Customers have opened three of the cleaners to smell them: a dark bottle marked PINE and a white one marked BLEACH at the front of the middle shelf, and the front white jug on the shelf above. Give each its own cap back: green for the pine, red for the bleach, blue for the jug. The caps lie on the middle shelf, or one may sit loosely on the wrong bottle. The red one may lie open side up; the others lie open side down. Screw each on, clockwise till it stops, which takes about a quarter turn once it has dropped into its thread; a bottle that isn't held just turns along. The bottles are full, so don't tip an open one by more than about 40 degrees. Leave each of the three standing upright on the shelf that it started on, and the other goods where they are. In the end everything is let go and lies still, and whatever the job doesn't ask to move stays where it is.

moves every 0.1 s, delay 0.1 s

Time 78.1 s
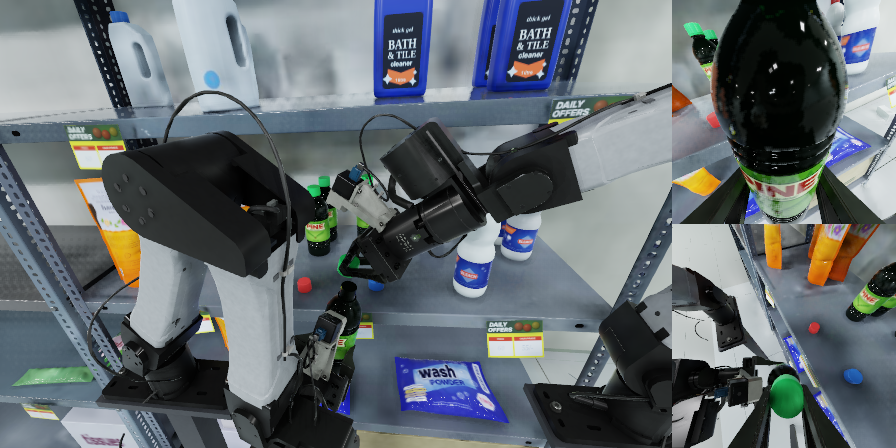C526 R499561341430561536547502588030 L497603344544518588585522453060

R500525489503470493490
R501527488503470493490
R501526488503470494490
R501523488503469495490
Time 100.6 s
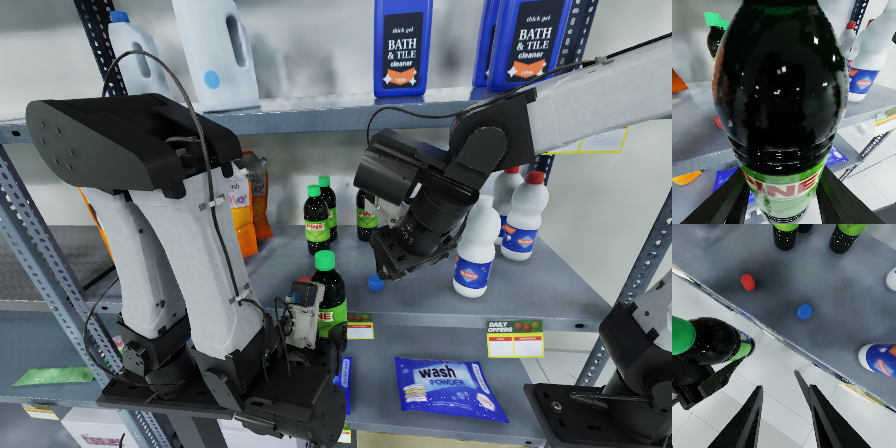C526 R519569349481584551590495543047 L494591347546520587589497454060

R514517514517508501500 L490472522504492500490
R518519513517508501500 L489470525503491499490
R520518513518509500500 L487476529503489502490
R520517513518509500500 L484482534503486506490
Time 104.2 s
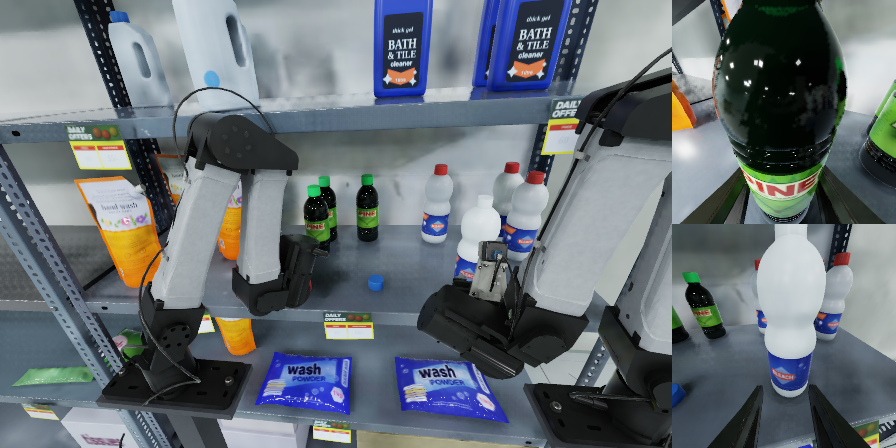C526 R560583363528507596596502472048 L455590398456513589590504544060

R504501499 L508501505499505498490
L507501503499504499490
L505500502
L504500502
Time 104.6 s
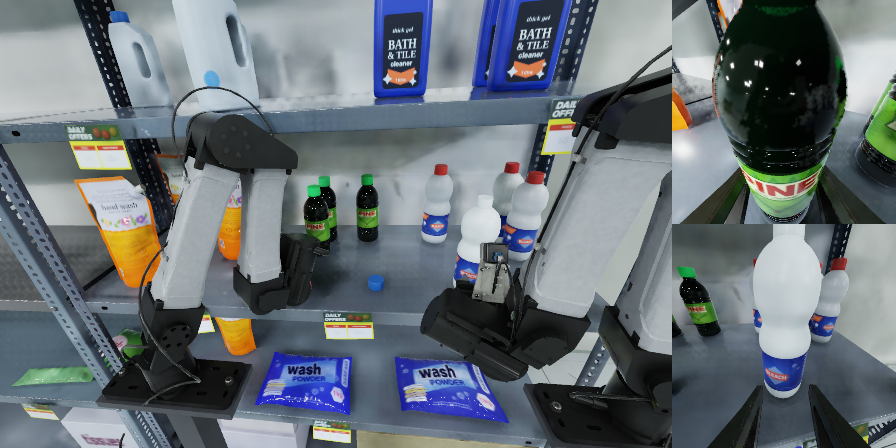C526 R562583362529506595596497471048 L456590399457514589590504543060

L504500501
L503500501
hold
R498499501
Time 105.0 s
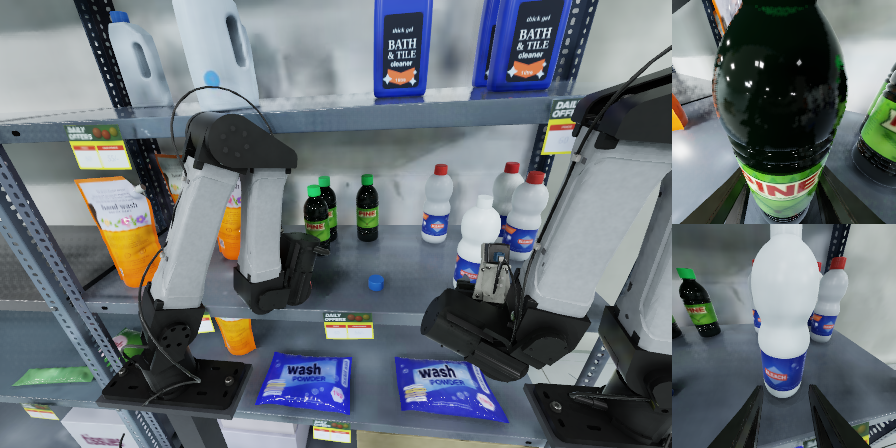C526 R562583362529506595596498471048 L456590399459515590591504541060

R498499501
R498499501
R498500500
hold
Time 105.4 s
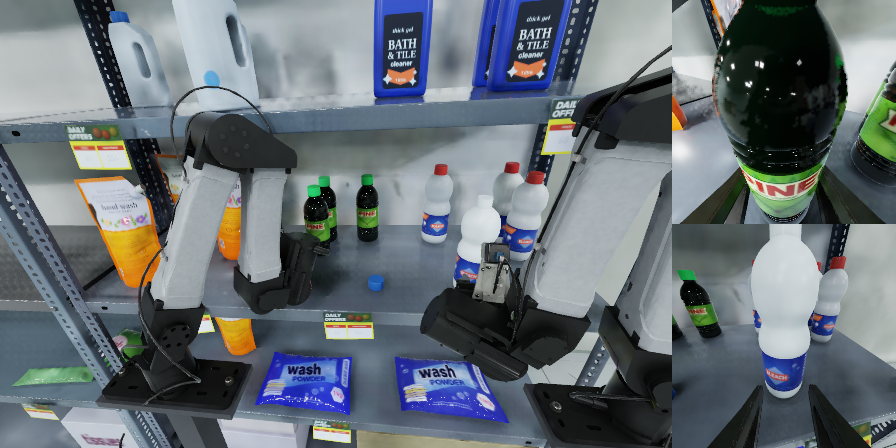C526 R562583362529506595596498471048 L457590399459515590591504541060

hold
R497499501
R497499501
R498499501
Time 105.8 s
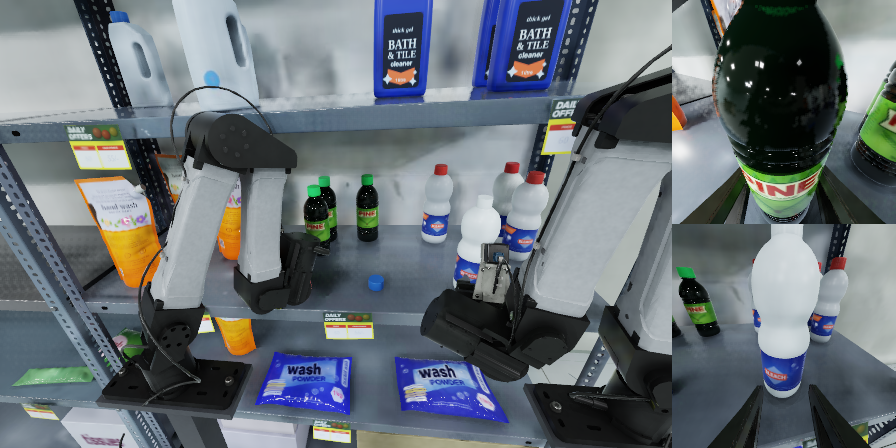C526 R562583362529506595596498471048 L457590399459515590591504541060

hold
hold
hold
hold
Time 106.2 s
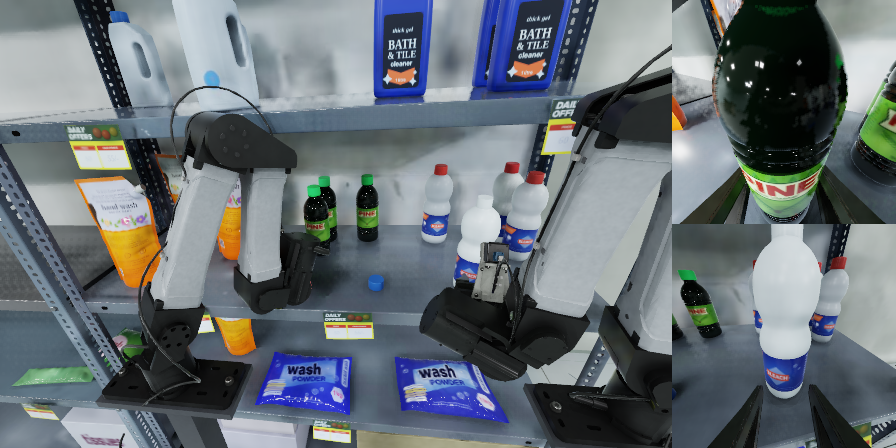C526 R562583363529506595596499471048 L457590399459515590591504541060

R500501500500500500540 L499500499500500500529
R500501500500500500540 L499500499500500500529
R501501500500500500522 L499500499500499500523
R501501499500500500505 L497500499
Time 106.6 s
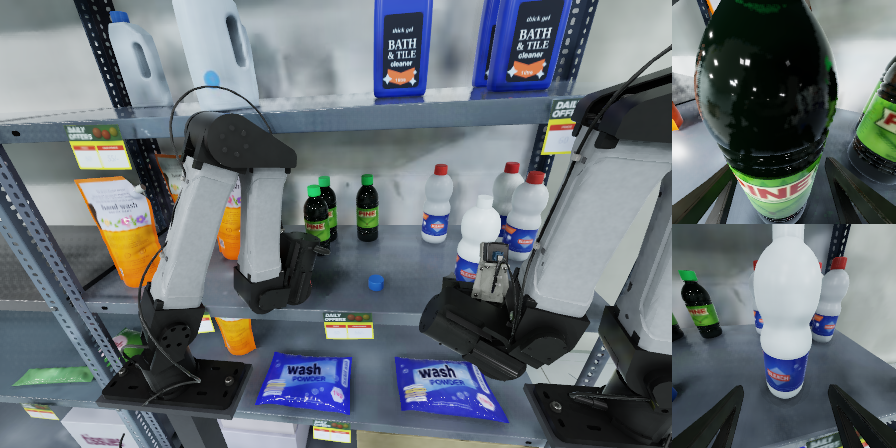C526 R561583363529506596596500471089 L457590400461516591592504539087

R502501499 L497500499
R502501499 L497500498
L497500498
L497500498
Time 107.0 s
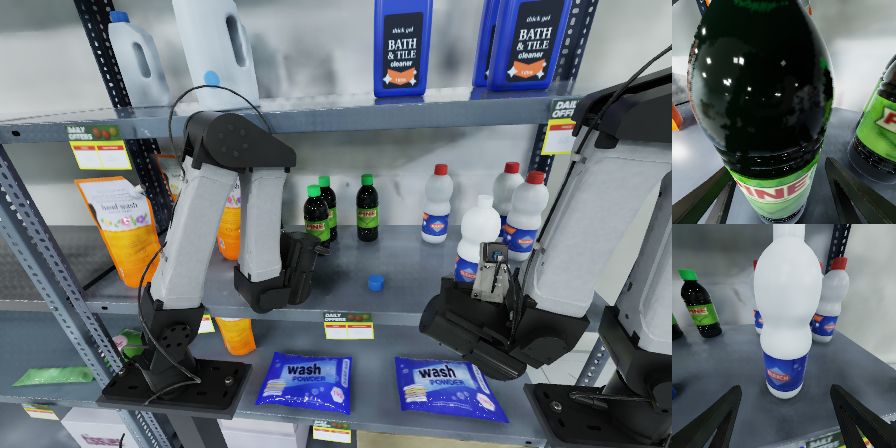C526 R561583363529506595596499471091 L457590400461516591592504539087

L502500488501501500500
L508500478501503500500
L511501468500505501500
L510498464502505499500
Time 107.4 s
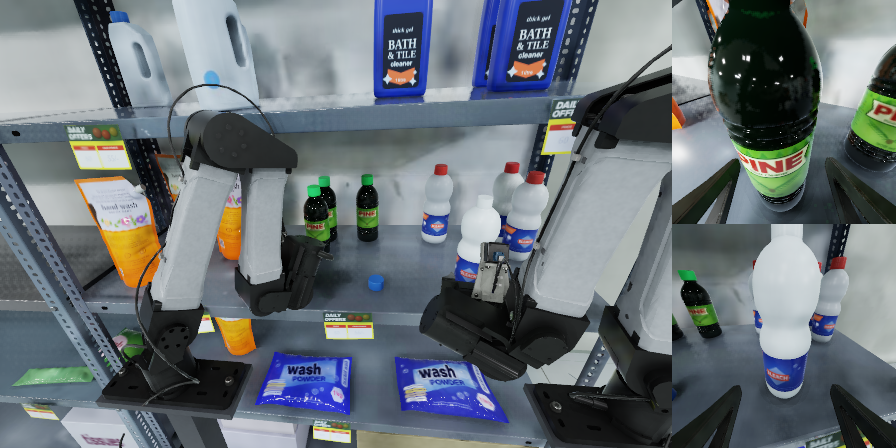C526 R562583363529506595596499471091 L460591395463516592593509536087

L509495469503505494500
L508493475504504489500
L508491485499506483500
L513489494495508477500
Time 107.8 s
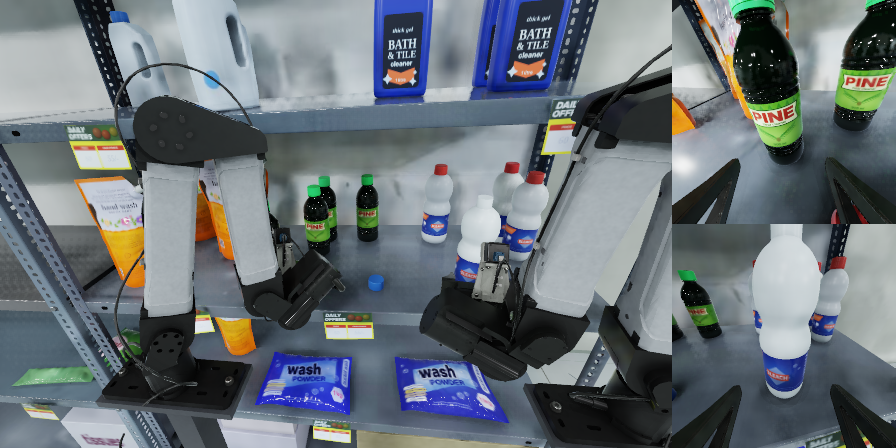C526 R562583363529506595596499471091 L462590385470519593595513528087

L516497499487509480500
L516510499480510488500
L518516498476510491500
L520514499475509490500
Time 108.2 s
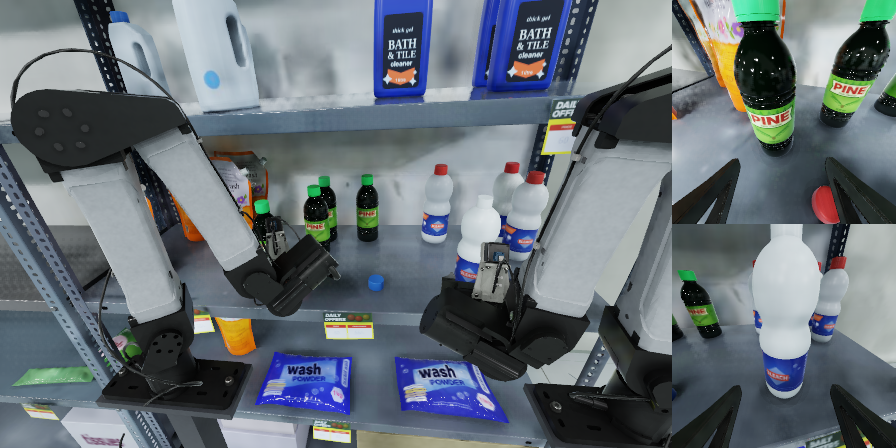C526 R562583363529506595596499471091 L465589385480537591598504520087

L521512497474507489500
L521511496473507490500
L522509494473506490500
L521508492473506491500
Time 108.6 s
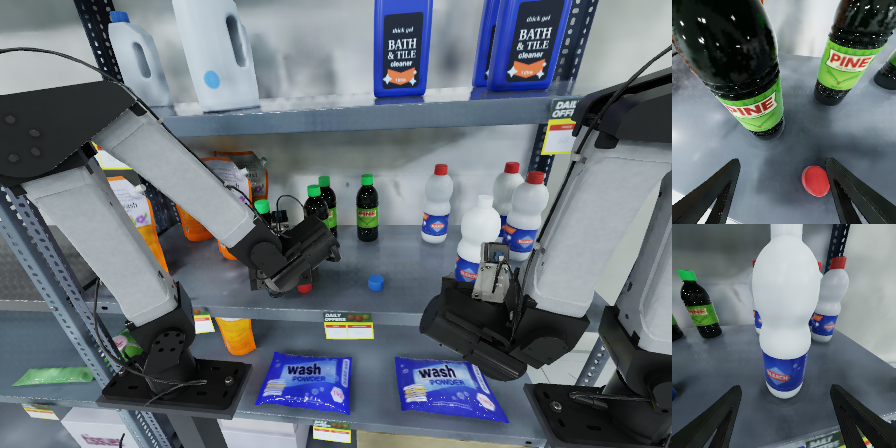C526 R562583363529506595596499471091 L468591384486558580599504515087

L521507491473505491500
L521506490474505492500
L518504493481504493500
L516504493483504494500
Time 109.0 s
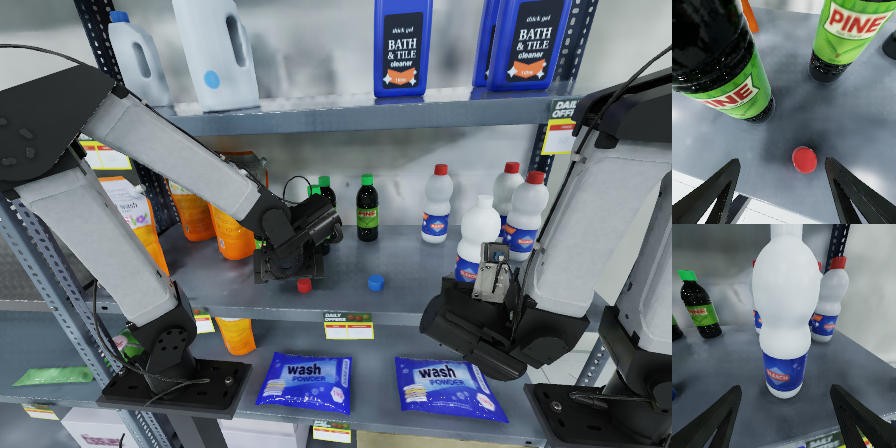C526 R562583363529506595596499471091 L472592381491577563599502511087

L512505491483503496500
L512505492482504497500
L513504492481504497500
L513504492481504497500
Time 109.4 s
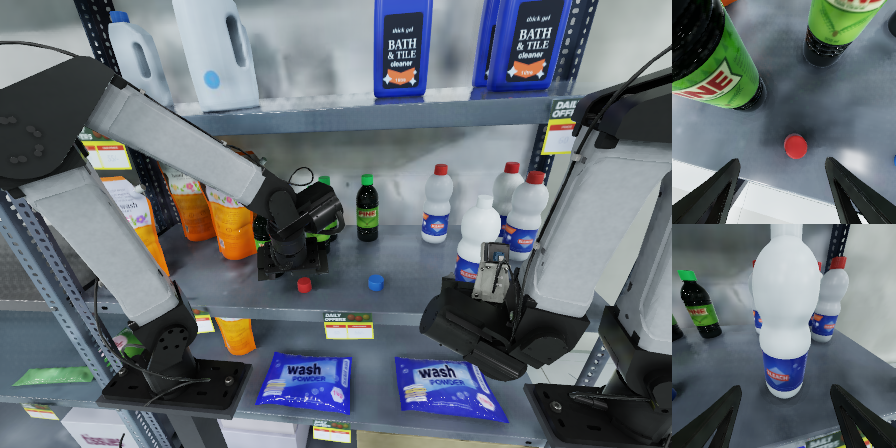C526 R562583363529506595596499471091 L474593379495587549599500510087

L512504493485504497500
L510504495490504497500
L506504497494503498500
L504503498496502499500
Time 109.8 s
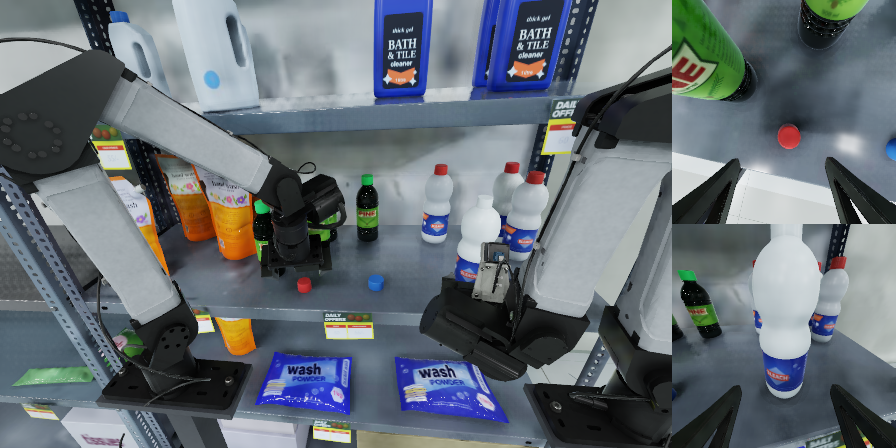C526 R562583363529506595596499471091 L477593377498593538600499508087

L503503499497502500500
L503502500497502500500
L502502500
hold
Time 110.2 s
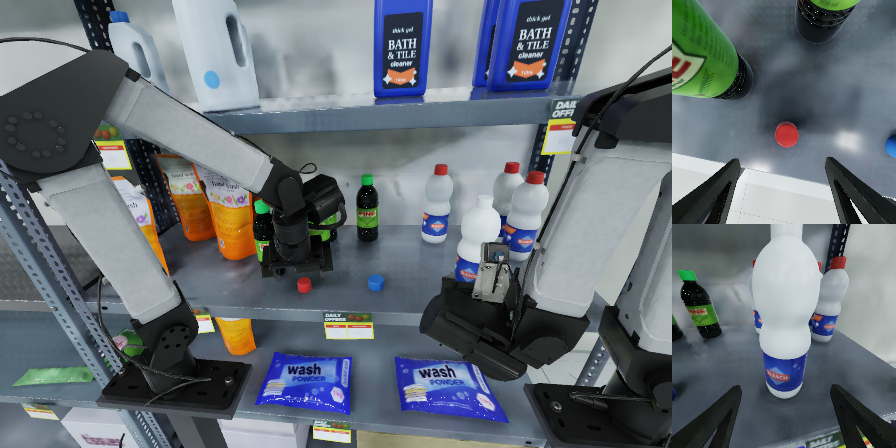C526 R562583363529506595596499471091 L477593377499593536600498507087

hold
hold
hold
hold
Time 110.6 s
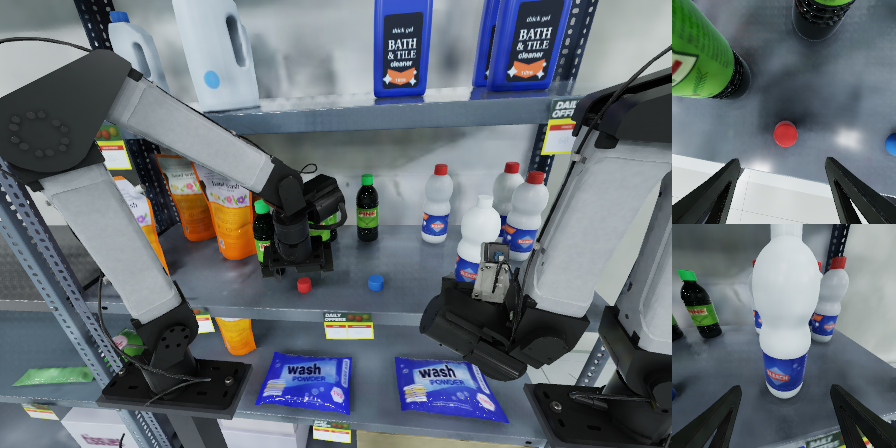C526 R562583363529506595596499471091 L478594377499594535600498506087

R500500502 L500500501501500501468
R501500503500501500500 L500501502501500501468
R503501509499504498500 L500506506502501501485
R506502515498506496500 L499510510504501500500
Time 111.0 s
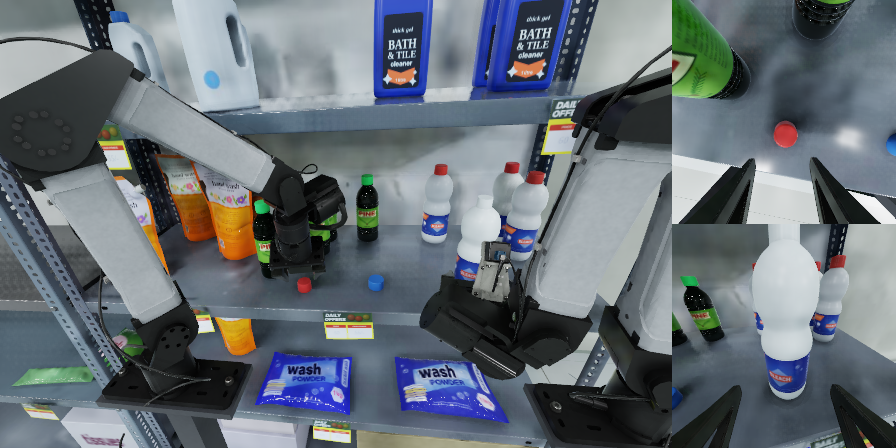C526 R561582364530506595595505470091 L478594377499594535600498506056

R507503519497508494500 L498513511504501501500
R509505519494508489500 L492516506502501503500
R507506517494507489500 L489519502500501505500
R501503516496504494500 L489516500500501505500
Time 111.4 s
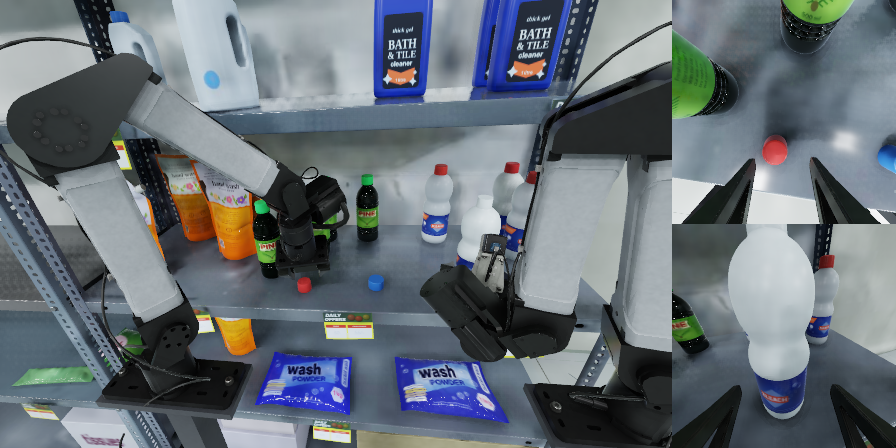C526 R566582369541505591591503459091 L480597382502592539600495505056

R497502515497503496500 L490514499500501504500
R498502513496503496500 L490513498500500504500
R498502513497503498500 L489513498500500504500
R497500513 L490513498500500503500
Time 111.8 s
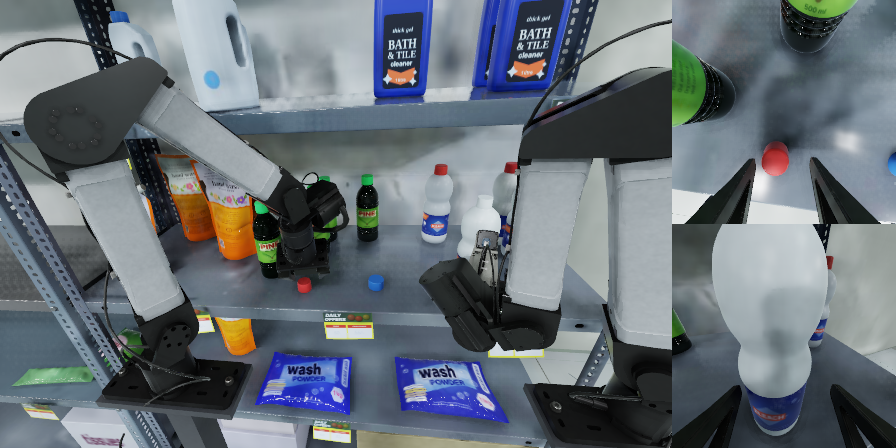C526 R567583372546505589589497454091 L480599383502592539600496504056

R497500514500502502500 L489513499500500503500
R497502513499502500500 L490512498500500503500
R496502510 L490511496500500504500
R495501508 L491509495499500503500
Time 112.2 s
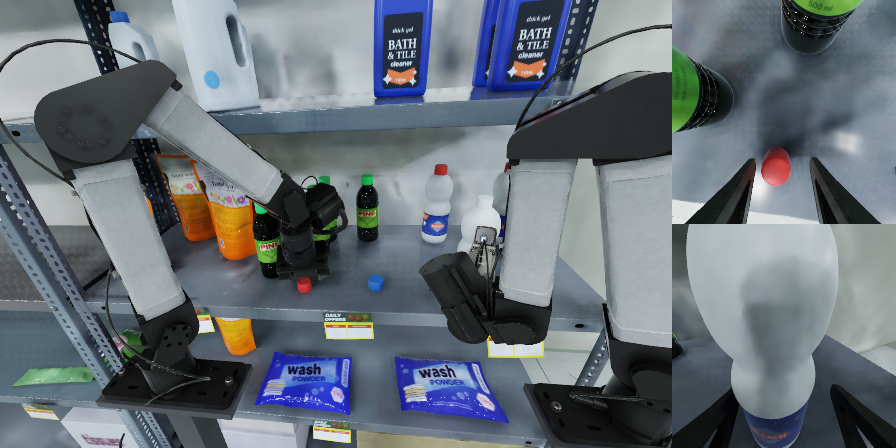C526 R568583375549505587587498451091 L480600384502592539600496504056

R494501506 L491508495500500503500
R495501506 L491508495500500503500
R494501506 L491508495500500503500
R494502506 L493505497
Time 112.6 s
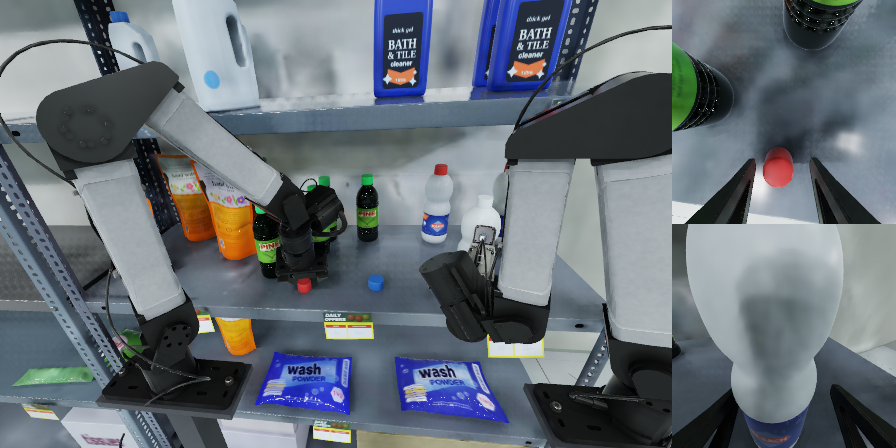C526 R568583375549505587587498451091 L479601383501592539600497504056

R495501505 L497502499
R497501503
R499500502
hold
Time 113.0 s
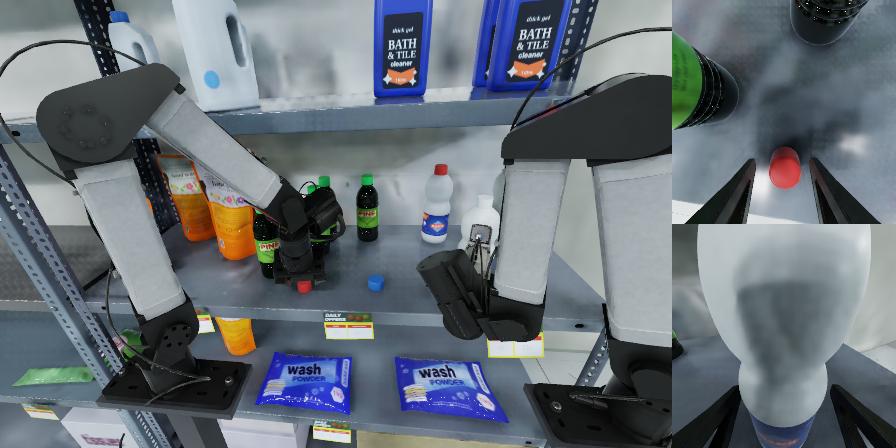C526 R567583376548506587588499452091 L477602383500592539600499504056

hold
hold
hold
R501500500500500500460 L500501499500500500460
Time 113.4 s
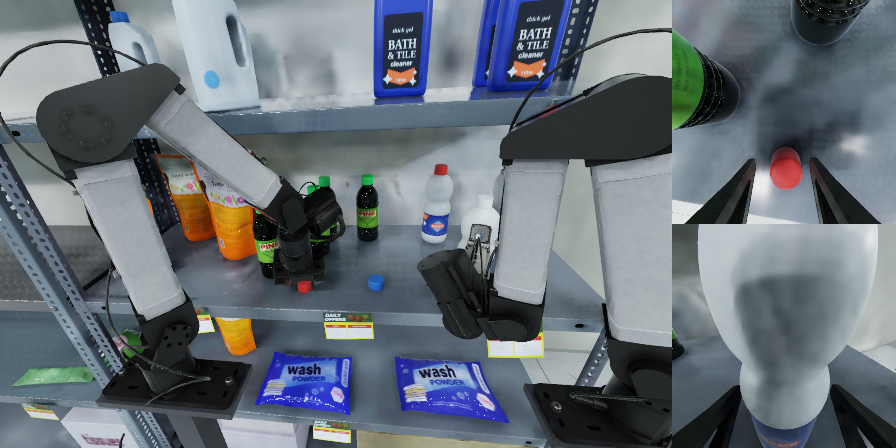C526 R566583376548506587588499452091 L477602383499592539600499504056

R501500501500500500460 L500500500500500500460
R501500500500500500460 L500500500499499500465
R502500499500501499460 L500500500499499500471
R502500499500501499460 L501500500500500500471
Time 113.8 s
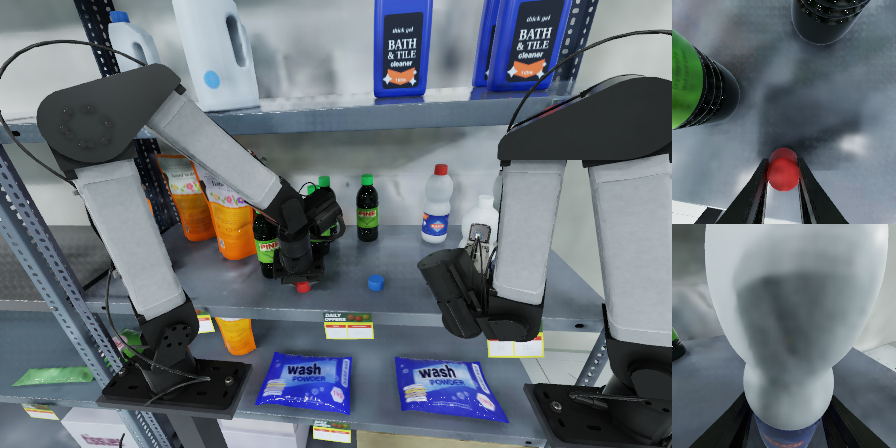C526 R566583377548506588588500452064 L477602382499592539600499504030

R502500499500501499460 L501499500500500499471
R502491499 L501489500
R502482499 L501479500
R498477497500498501490 L509469492502502498490
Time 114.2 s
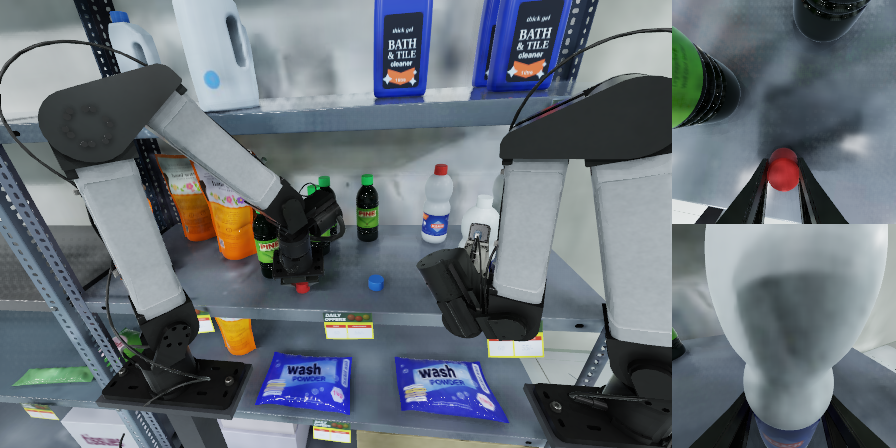C526 R566583377547508588588495453064 L475602381496593536600503504030

R494473495503496504490 L520462487505505494490
R494475495506498506490 L522467490506504493490
R491481489505495504490 L522469487506504493490
R487486485503492502490 L522470481505504494490
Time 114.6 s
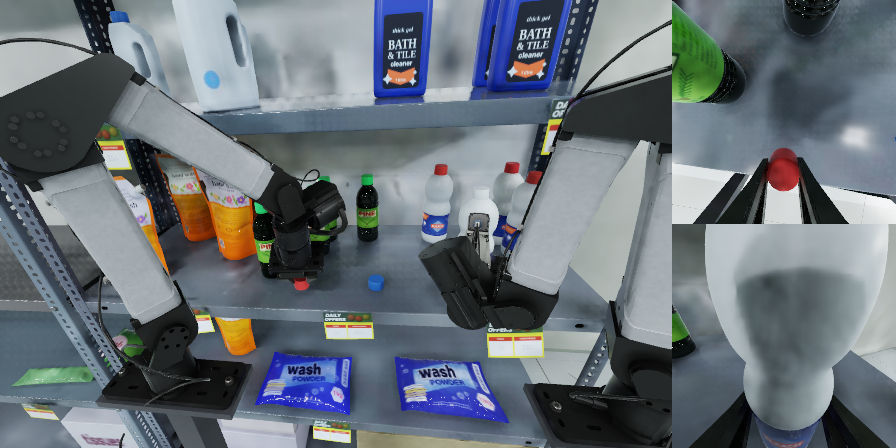C526 R564579376543510590590495458064 L478595376499593537600501499030

R483485482503490502490 L525467475505505493490
R489485487504494503490 L522472486506502492490
R488485486504494504490 L521471486505502491490
R486486483504492504490 L521469482504503492490
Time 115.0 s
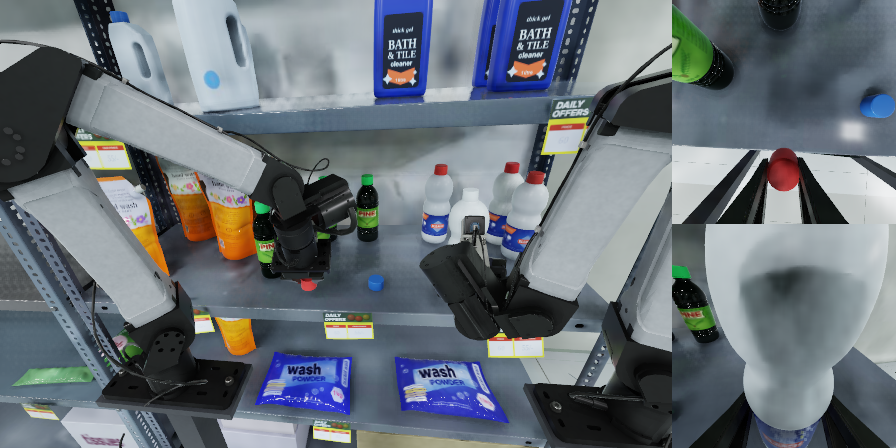C526 R558578372531512594595492470064 L483589368504592539600500491030

R481485480505490506490 L525463476503505491490
R488485486505494506490 L522469485503503491490
R489487484505494505490 L521469485503503491490
R487487481505493505490 L520467481502504492490
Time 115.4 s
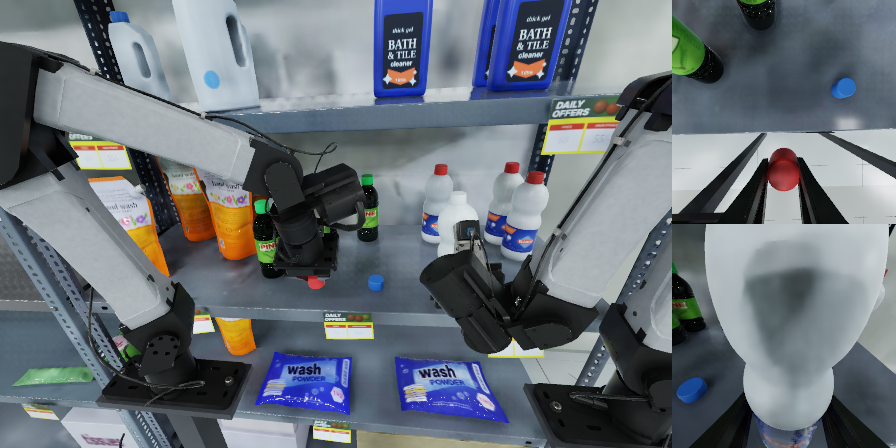C526 R551578366517513598598491484064 L488581360510591540599496484030

R482486477505491505490 L524462475501506491490
R489485485506495507490 L520468484501503491490
R488483484506495508490 L519469483501503491490
R488485480506494505490 L519467479501504492490
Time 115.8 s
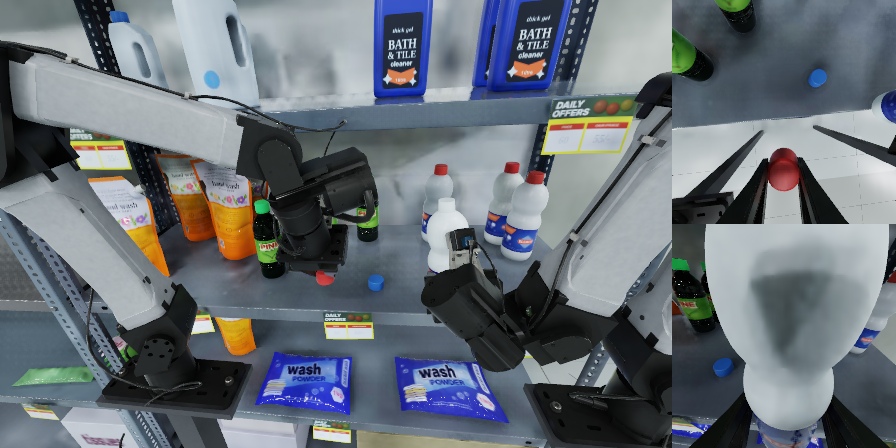C526 R544578360503514599599490498064 L493574353516591539597493477030

R484485476506492505490 L524462473500506490490
R489482484507496509490 L519469482500503491490
R489483484507497508490 L518471482500503492490
R487487480507495506490 L518470478500504493490
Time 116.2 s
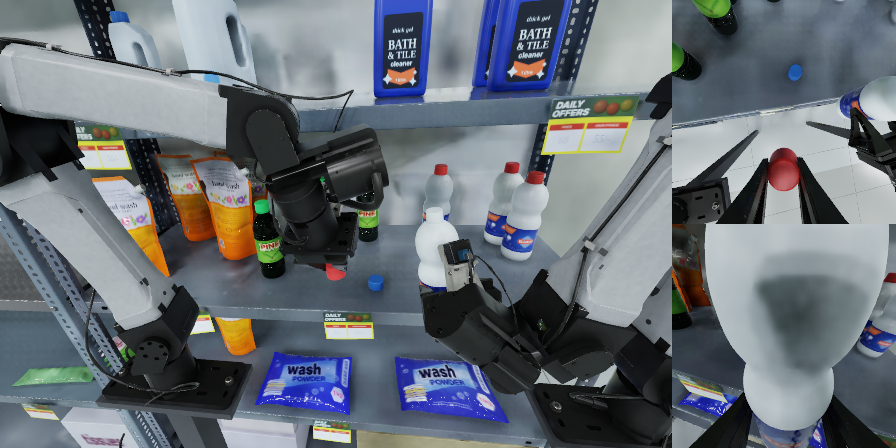C526 R538579352490516598598487512064 L498566346523590537595488470030

R483489476506493505490 L524465473500506492490
R488487484506497507490 L519473482500504493490
R487493485506498507490 L522476483500504493490
R485498483505497506490 L523477482500504494490
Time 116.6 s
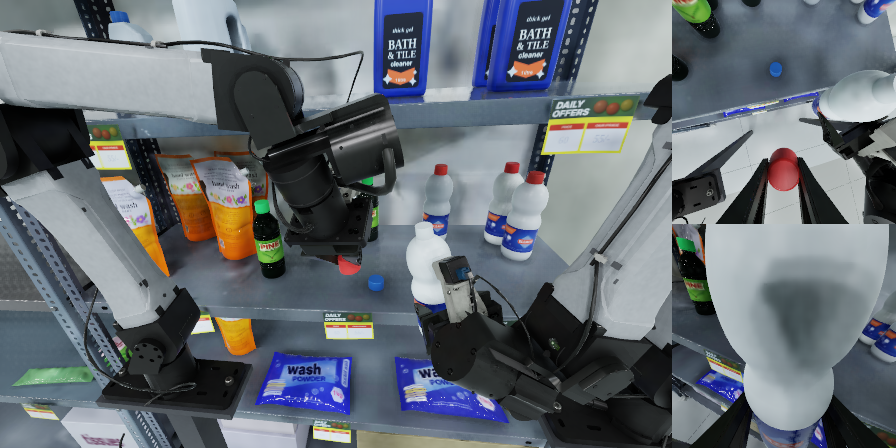C526 R534583345479517596596483524064 L504558339530589535592484464030

R483501481505496504490 L526476480500505494490
R485497485504497507490 L521479484500504495490
R486495488504499509490 L519486490500502496490
R489494491505500508490 L517491494500501497490
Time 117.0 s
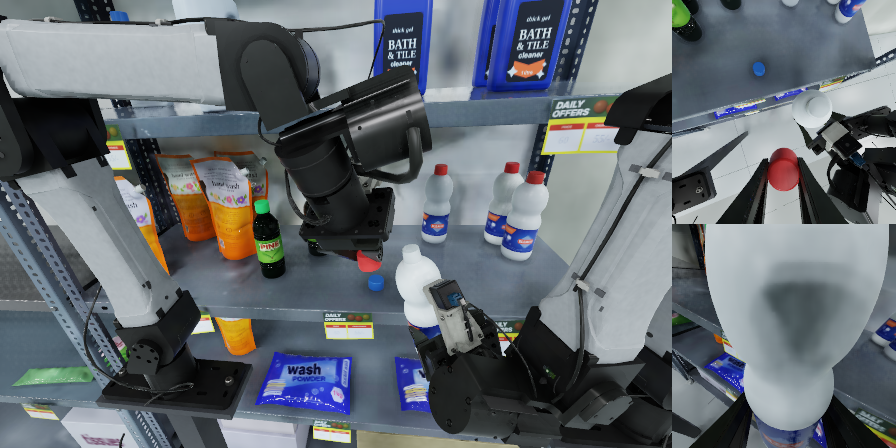C526 R531589340473520594592478531064 L511554334534588533589481459030

R490493492505500508490 L516493496500501497490
R491491493505501508490 L515492496500501497490
R491489494505501508490 L514491496500501496490
R491489495506501509490 L514491496500501496490
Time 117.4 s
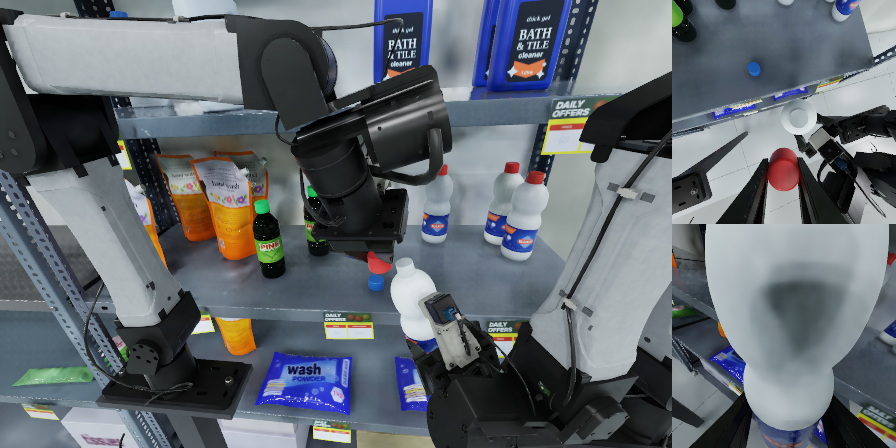C526 R529593337470523593591476535064 L514555333533588533589482459030

R492489495506501508490 L514492496500502496490
R493489495507501506490 L515492496500502496490
R493487496507501507490 L513492496500502496490
R493484498507502509490 L510491497500502496490
